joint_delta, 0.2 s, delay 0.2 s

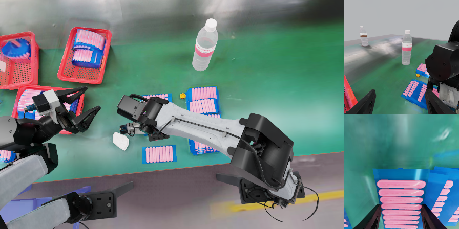R joints 58 126 95 -54 6 -37, 245 48 15, 12 0 -99, 99 7 12, 57. L joints 15 85 18 66 73 -1, 303 224 182, 52 -85 0, -85 -52 2, 71. Camera 101 12 700, 25 -2 -97, -10 -100 0

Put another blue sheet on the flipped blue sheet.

R539460547384472574495 L500500500500500500501
